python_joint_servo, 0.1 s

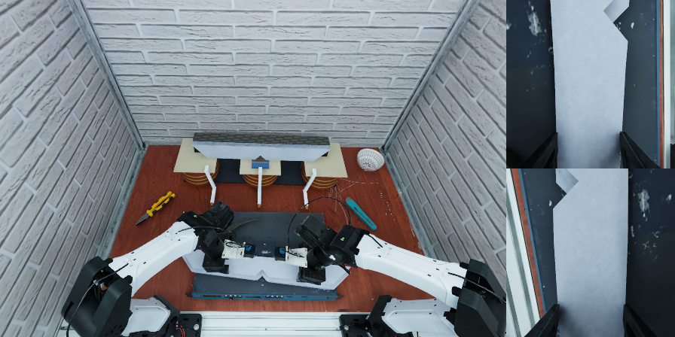R joints 51 74 48 -49 -10 -31, 139 -88 91, 2 31 -95, 99 -12 -2, 59. L joints -34 76 48 -54 16 61, 164 135 83, -5 -31 -95, -99 11 2, 59. Camera -118 64 890, 63 -1 -78, 0 -100 1
right.servo_j([0.888, 1.291, 0.833, -0.851, -0.178, -0.548])
right.gripper.move(0.059)
left.servo_j([-0.595, 1.331, 0.838, -0.949, 0.281, 1.062])
left.gripper.move(0.059)

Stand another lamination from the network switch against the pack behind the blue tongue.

right.servo_j([0.962, 1.234, 0.872, -0.946, -0.175, -0.475])
right.gripper.move(0.042)
left.servo_j([-0.636, 1.229, 0.869, -1.076, 0.291, 1.018])
left.gripper.move(0.042)
